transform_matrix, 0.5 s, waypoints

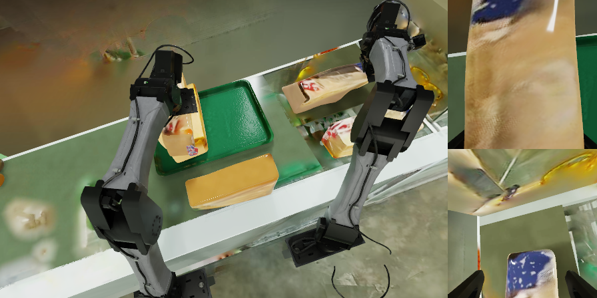R 439 -601 144, 25 -62 -75, -91 12 -40, 91. L 478 66 186, 53 5 -85, -7 -99 -10, 84. Camera 3 2 770, 44 -5 -90, -30 -95 -9
right matrix: -0.336 -0.908 0.252 0.439 -0.778 0.116 -0.618 -0.601 0.531 -0.403 -0.745 0.144; gripper: 0.091
left matrix: 0.844 -0.070 0.532 0.478 -0.112 -0.993 0.047 0.066 0.525 -0.099 -0.845 0.186; gripper: 0.084

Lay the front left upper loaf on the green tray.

right matrix: -0.335 -0.908 0.252 0.439 -0.779 0.116 -0.617 -0.601 0.531 -0.403 -0.746 0.145; gripper: 0.092
left matrix: 0.792 -0.033 0.610 0.503 -0.071 -0.997 0.038 0.062 0.607 -0.074 -0.791 0.214; gripper: 0.043
